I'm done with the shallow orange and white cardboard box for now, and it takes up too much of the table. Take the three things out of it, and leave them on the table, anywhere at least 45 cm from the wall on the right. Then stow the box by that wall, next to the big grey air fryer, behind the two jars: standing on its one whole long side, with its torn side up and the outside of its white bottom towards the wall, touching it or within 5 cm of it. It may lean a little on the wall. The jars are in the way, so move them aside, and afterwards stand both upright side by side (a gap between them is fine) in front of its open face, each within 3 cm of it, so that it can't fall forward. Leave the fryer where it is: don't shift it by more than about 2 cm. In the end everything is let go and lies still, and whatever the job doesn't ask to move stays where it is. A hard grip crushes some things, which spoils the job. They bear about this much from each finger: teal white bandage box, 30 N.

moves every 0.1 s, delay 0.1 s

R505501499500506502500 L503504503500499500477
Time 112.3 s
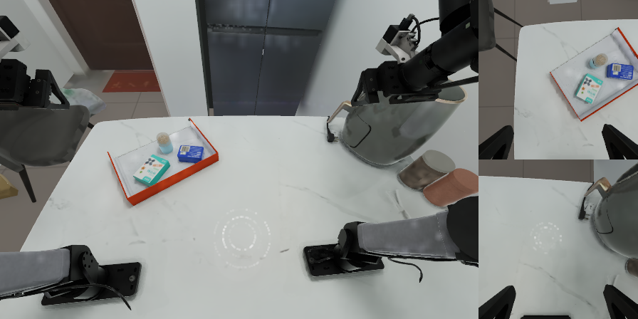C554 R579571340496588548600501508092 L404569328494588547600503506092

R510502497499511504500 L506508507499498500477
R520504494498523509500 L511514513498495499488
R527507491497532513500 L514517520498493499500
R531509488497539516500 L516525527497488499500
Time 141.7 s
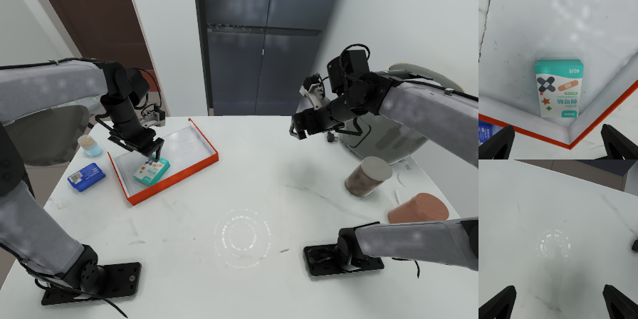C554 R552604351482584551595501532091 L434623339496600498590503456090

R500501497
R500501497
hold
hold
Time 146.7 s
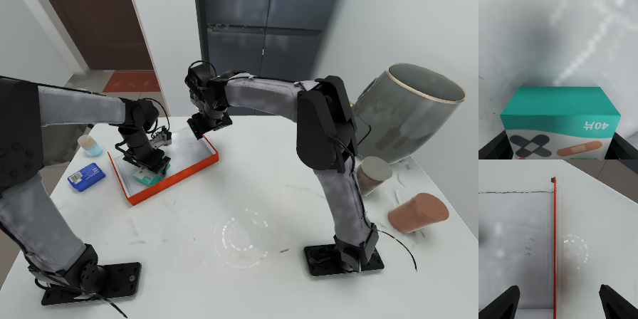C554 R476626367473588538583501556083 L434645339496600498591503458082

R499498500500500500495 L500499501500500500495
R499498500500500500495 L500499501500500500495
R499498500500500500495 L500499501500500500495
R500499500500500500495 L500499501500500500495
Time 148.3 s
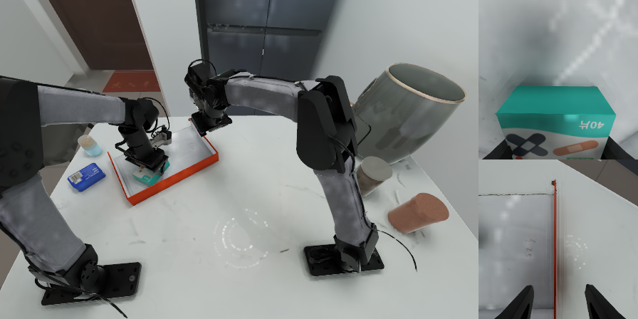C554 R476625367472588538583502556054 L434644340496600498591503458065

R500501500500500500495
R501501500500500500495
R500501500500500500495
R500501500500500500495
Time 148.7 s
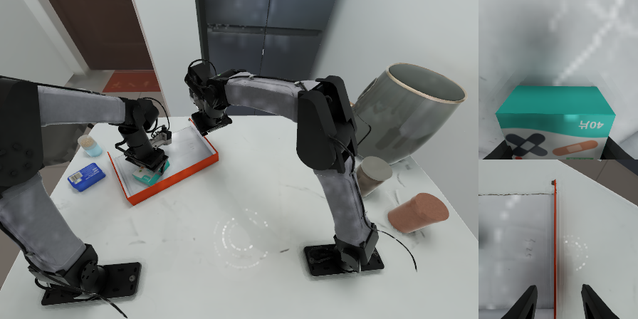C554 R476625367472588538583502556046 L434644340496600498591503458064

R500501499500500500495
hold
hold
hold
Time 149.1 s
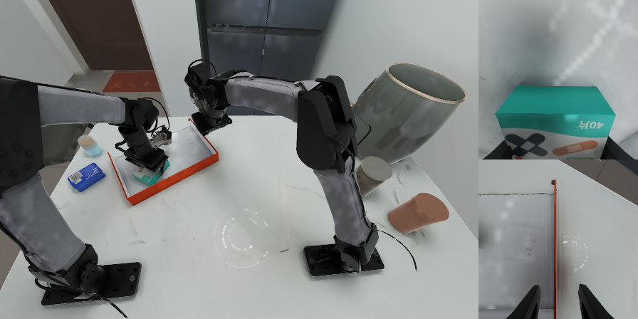C554 R476625367472588538583502556041 L434644340496600498591503458064

hold
hold
L500489499
R499498501 L500478499
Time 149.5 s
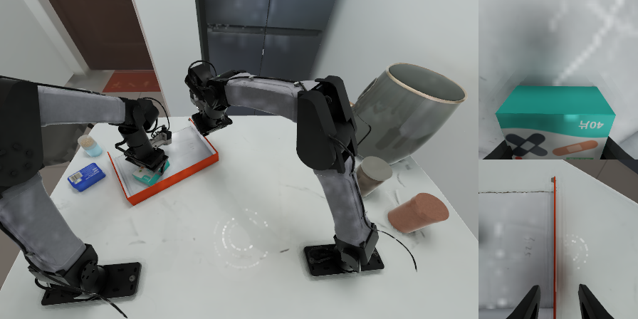C554 R476626367473588538583501556041 L434644339496600498591503458064

R499498501 L500455499
R499498501 L500434502
R499498501 L491430494502498499500
R499498501 L482437481
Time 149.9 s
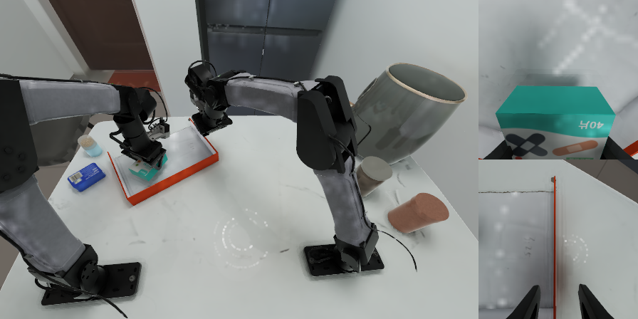C554 R476626367473588538583501556041 L434633341496600499591503458064

R496503503 L465463458497497500500
R493508506 L452482446496496500500
R487517510 L445496438497497500500
R481527515 L445502437497498500500
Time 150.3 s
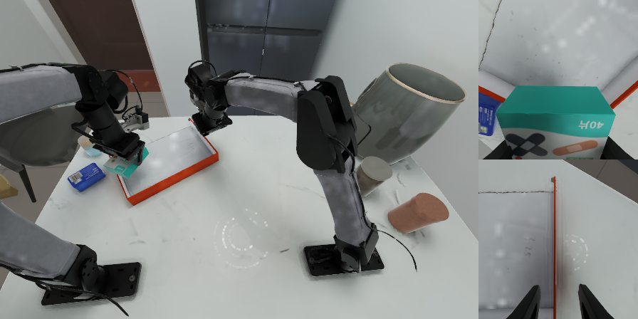C554 R476626367473588538583501556041 L423621330496600499594503465064

R481531516 L446503442499500500500
R483531515 L446504445500501500500
R486524513 L452513450501503500500
R485517513 L459522456500505500500
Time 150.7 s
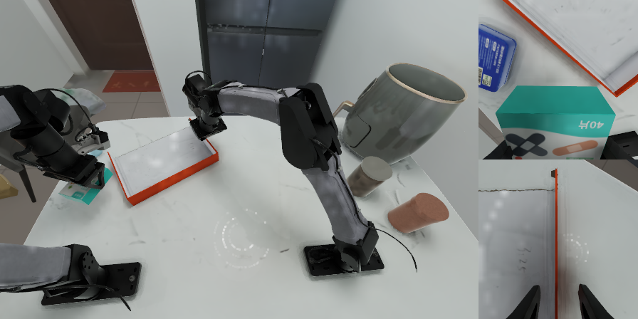C554 R473637371474589537583501556041 L401623308497600496597502476064

R487514513 L474533473501507500500
R488515512 L482540491504507502500
R490515511 L488537504506506503500
R491515509 L490533510506505503500
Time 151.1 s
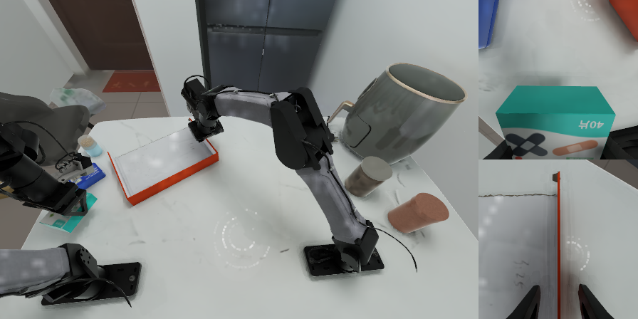C554 R470640373473589538583501556041 L396633297500600492597498475064

R492513508 L490527514506503503500
R492511508 L491525512506502503500
R493508507 L493520510505502503500
R493506506 L494516508504502502500
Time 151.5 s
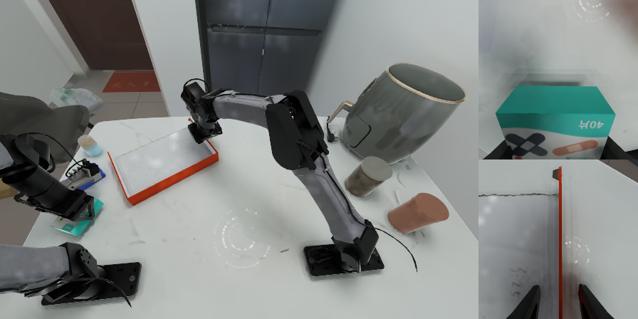C554 R469643374473589538583501556041 L396641298499600494596499473064

R494505505 L494511508504502502500
R494505505 L495508507503502502500
R495506504 L496506505503502502500
R495506504 L496505504
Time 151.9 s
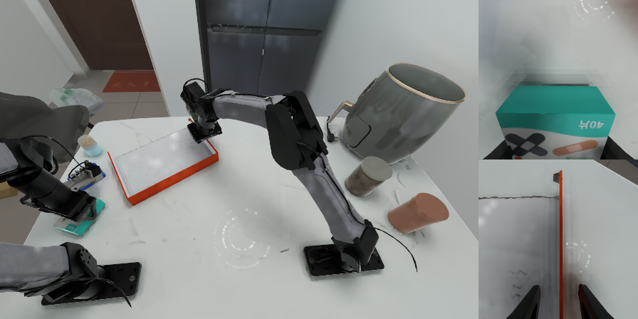C554 R469643374473588538583501556041 L395643300498600496596501473064

R496506503 L497505503
R497503501 L497504503
L497503502
R499498500 L498502501
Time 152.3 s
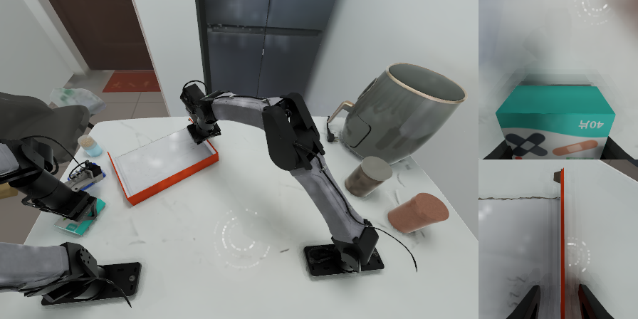C554 R468645375473588538583501556041 L395644300497600497596502471064

R499498501 L498501501
hold
hold
hold
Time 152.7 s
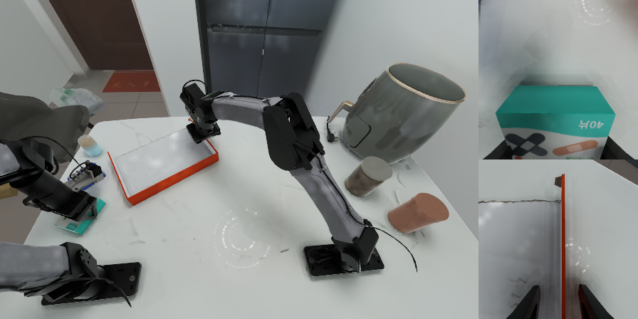C554 R468644375472588538583502556041 L394644301497600498596502471064

hold
hold
R501501499500499499495 L500500499500499500522
R501501499500499499495 L500500499500499499522
R501501499500499499492 L501500499500499499512
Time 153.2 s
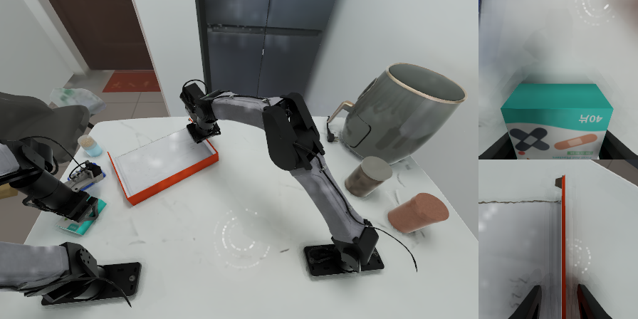C554 R468644375472588538583502556037 L394644301497600498596503471079

R501501499500499499492
R501501499500499499492
R501501500499500499492
R501501500499500500492
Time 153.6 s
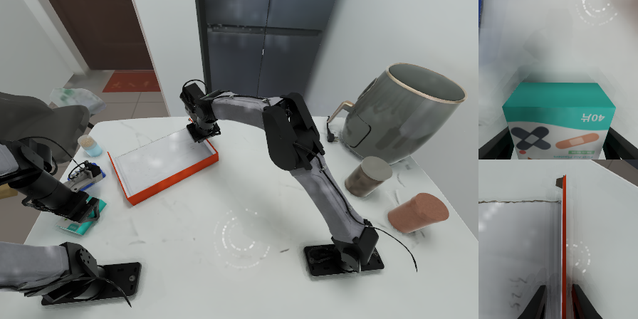C554 R468644375472588538582501557026 L394644300497600498596503472085

R501501499499500500492
R502502497499500499492
R502502498499500499492
R502502498499500499494
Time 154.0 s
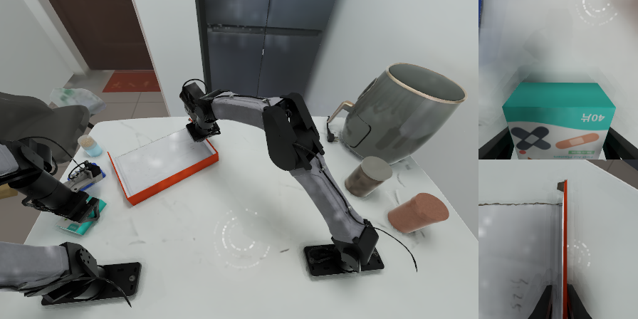C554 R467644376472588539582502557014 L394644300497600498596503472085

R503502498499500499495
R502502498499500499495
R502502498499500499495
R502502498
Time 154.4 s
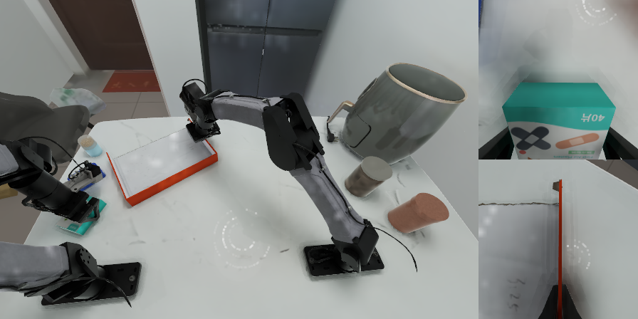C554 R467644376472588539582502557003 L394644300497600498596503472085

R502502498
R502502498
R509497492499503499506 L501494500
R517491486499506499500 L501488500
R533490473499512499500 L500476500
R545488465500518500500 L499464502
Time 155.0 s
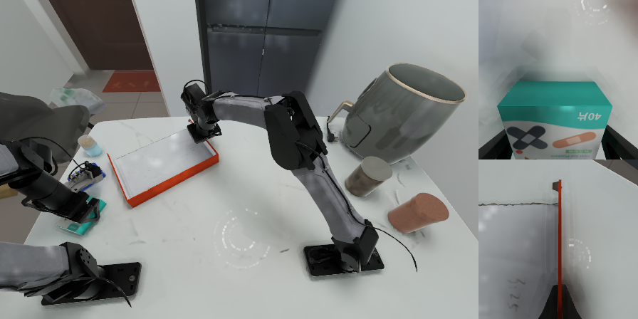C554 R469644373472588538583502556003 L395644300498600497596501472085

R552487459501524500500 L496450506504500501500
R552487458503528501500 L496443504506501500500
R550486458505530502500 L495440502510501497500
R551486458507532502500 L494440501513501495500
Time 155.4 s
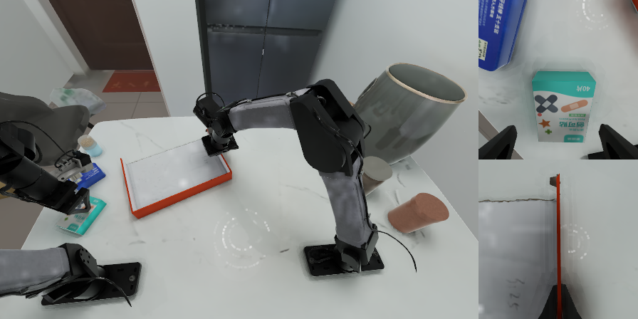C554 R486644357482591537592501540003 L393631302497600502596504473085

R547485462508531502500 L493444503515502494500
R543484467509530503500 L493448506516504494500
R534485476509527503500 L495455507514505494500
R529487483509524503500 L496460508512505495500
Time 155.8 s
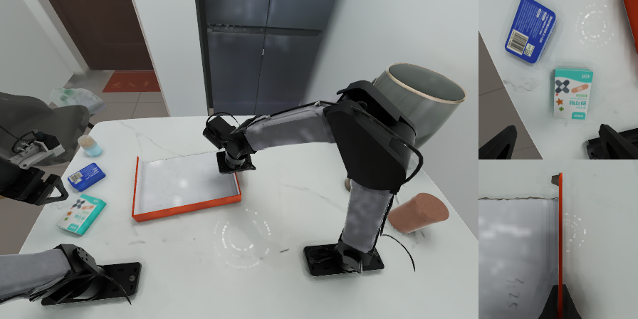C554 R500644341493592540598500518003 L388615304501599517597503476085

R523490490509520502500 L498467507509505497500
R521493493509517501500 L499474506507504497500
R517495496508514501500 L501483504504503498500
R515497497507512501500 L501489503503503498500
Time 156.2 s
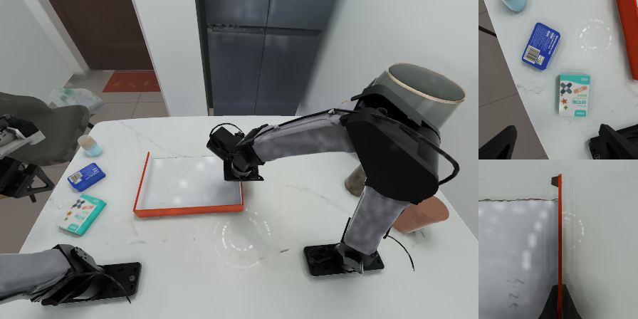C554 R505644335498590542600501503003 L386607305504597525597503474085

R512497500506510500500 L501492503502502499500
R510496501505508500500 L499492503
R509496501505506500500 L498492503
R509496501505506499500 L498492503
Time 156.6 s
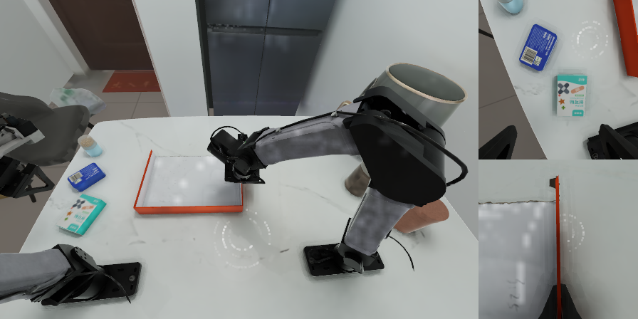C554 R506644335498590545600502499003 L387606305506596526596501473085

R509496501505506499500 L498493503
R509496502504505499500 L499496502
R508496502504504499500 L500499501
R506497502503503499500
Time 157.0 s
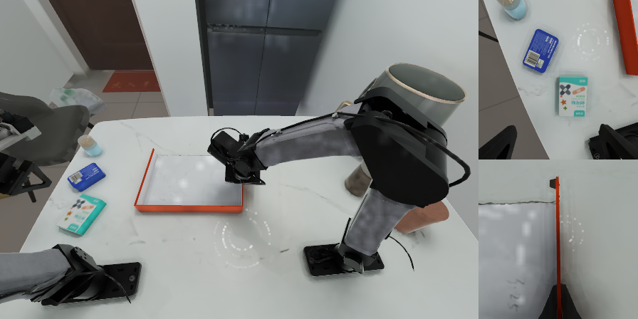C554 R507644335500589546600502496003 L386604306506596527596502472085

R504497503
R502497503
R501497503
R500497503
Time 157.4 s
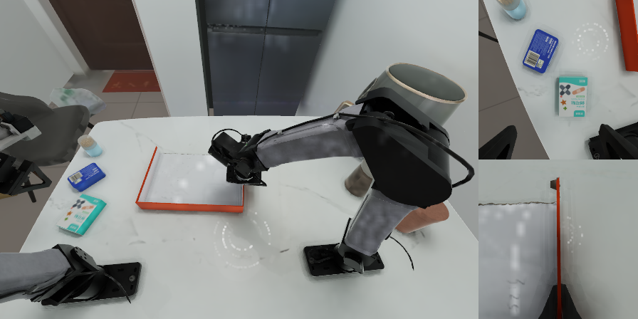C554 R508644335501588547600502494003 L386604306506596527596502472085

R500497502
R499497502
R499497501
R499497501
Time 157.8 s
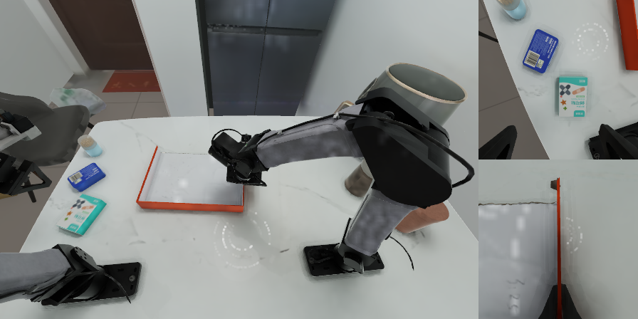C554 R509644335502588548600501493003 L386604306506596527596502472085

R499498501
R499498501
R499498501
R499498501
R499498501
R498498500
R498498500
R498499500
R499500498498499500536
R500501496497498500536
R501501493489497500519
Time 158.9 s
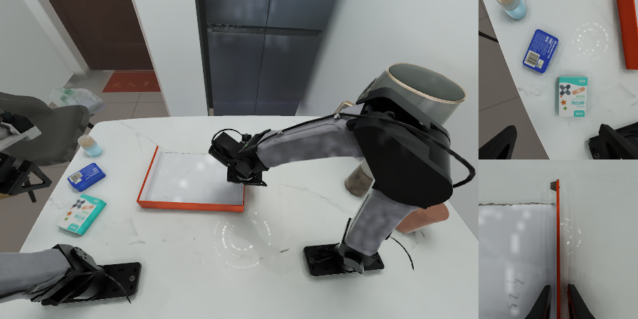C554 R509644335503588548600500494028 L386604306506596527596502472085

R501500491482496500500
R499498493471497502500
R498499493462498503500
R498505494457498502500
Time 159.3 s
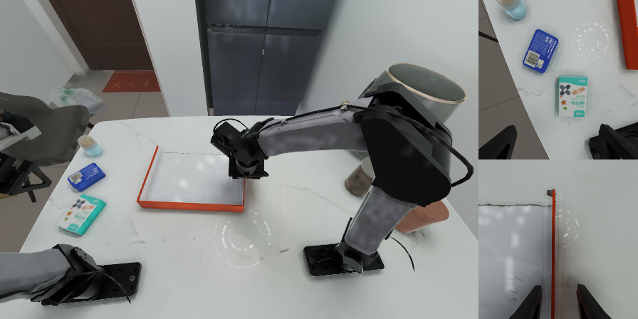C554 R510639337503593538600499495038 L386604306506596527596502472085

R500515490453498501500
R501520487456498501500
R499519486460499502500
R498517485467499503500
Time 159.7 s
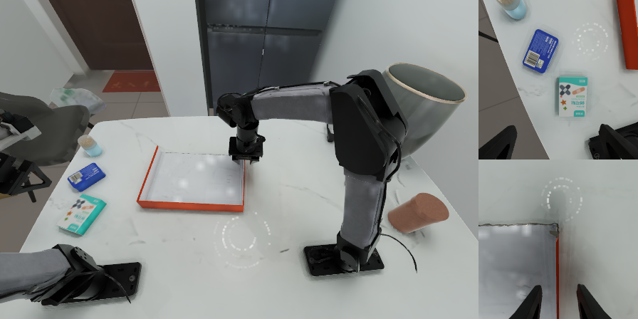C554 R510639344502600504600498494038 L386604306506596527596502472085

R496517486472499503500
R497517485476500503500
R496517487479501503500
R496516489482502503500
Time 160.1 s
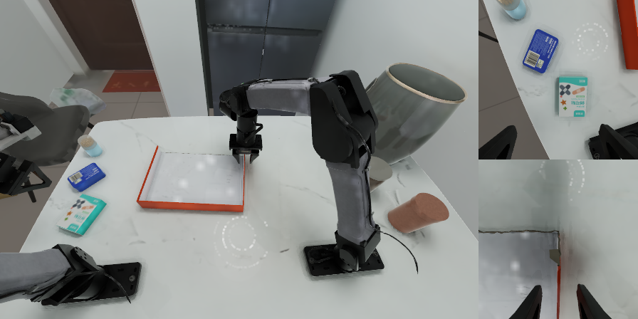C554 R510640345501600490600498495038 L386604306506596527596502472085

R496516491484502503500
R496515489486502502500
R496514488488502502500
R496514486489502502500
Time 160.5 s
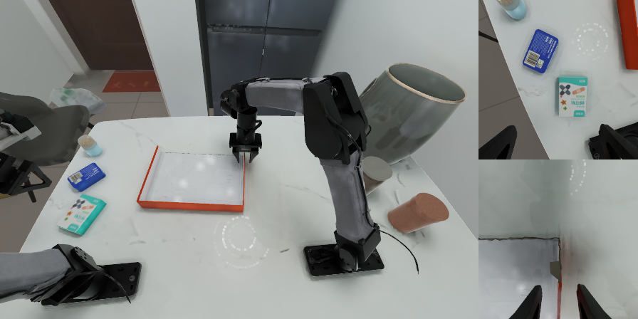C554 R509641346501599485600498495038 L386604306506596527596502472085

R496514487489502503500
R495514487489502503500
R495514487489502503500
R496512489491502502500
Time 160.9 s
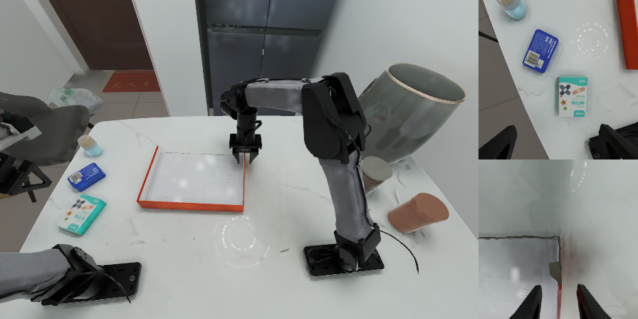C554 R509642345501598483600498495038 L386604306506596527596502472086

R497507492493502502500
R497501496496501502500
R498499498
hold
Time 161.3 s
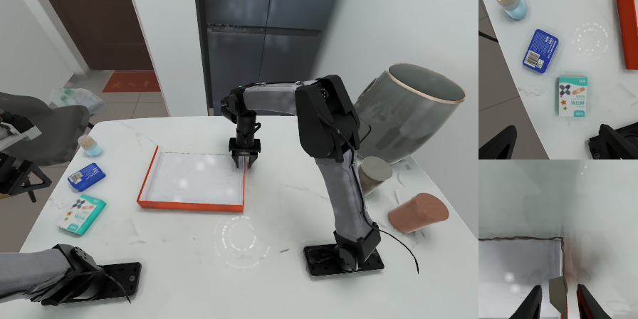C554 R509644343499597476600500494038 L386604306506596527596502472086

hold
hold
hold
hold
R501501500501500500462
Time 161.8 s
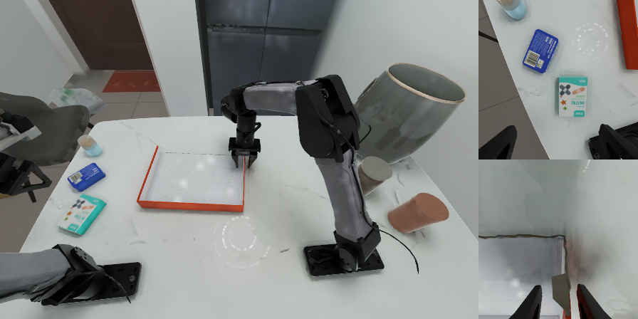C554 R508644343498597475600500493038 L386604306506596527596502472086

R500501500501500500462
R500501500500500500486
hold
hold
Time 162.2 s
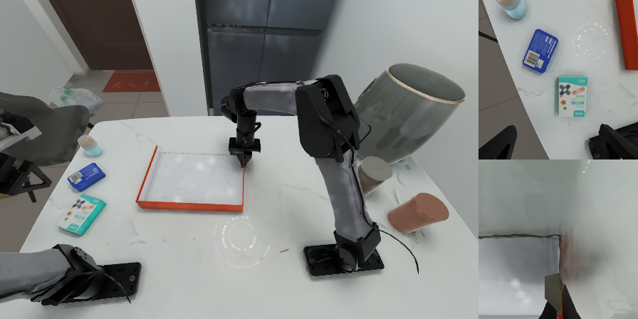C554 R508644343498597475600500493002 L386604306506596527596502472086

hold
R500489500
R500477500
R506455500502501500498
R511436500503501500498
R531422496507503499498
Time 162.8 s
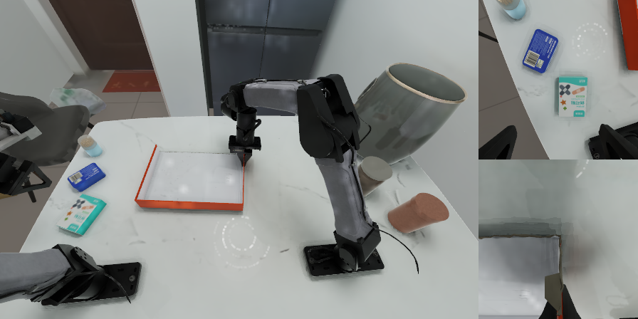C554 R509641342499597474600499493002 L386604306506596527596502472086

R549410494512505500498
R566409490516507499498
R575418486517507498498
R579432483518507496498
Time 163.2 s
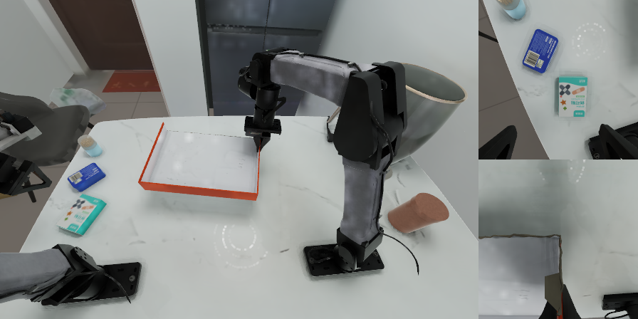C554 R522618342496599484599502486002 L386604306506596527596502472086

R579442482518507496498
R579446481520507496498
R579447481522507496498
R579449478523508494498
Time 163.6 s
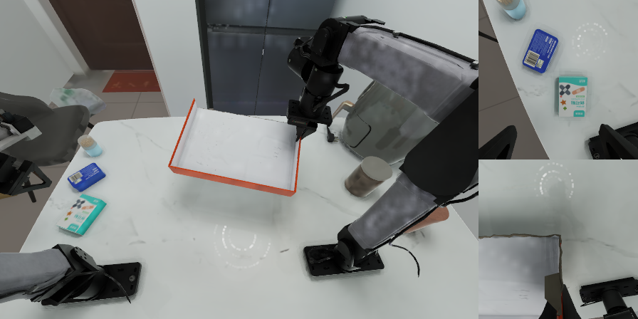C554 R547600337497600502597503475002 L386604306506596527596502472086

R579451476523508493498
R578453473523509492498
R577455471523509491498
R574456467522510489498
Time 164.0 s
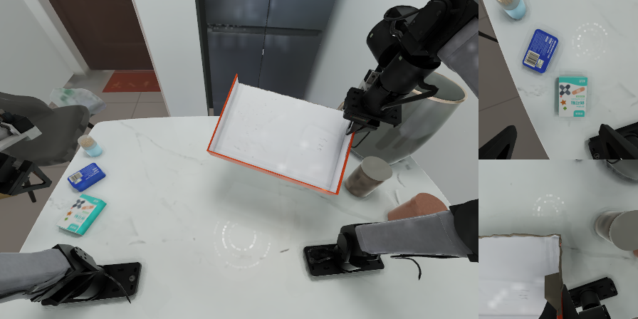C554 R573585331503597524592507461002 L386604306506596527596502472086

R570457464521510487498
R562458464519509486498
R555457466519508486498
R546456469519507486498
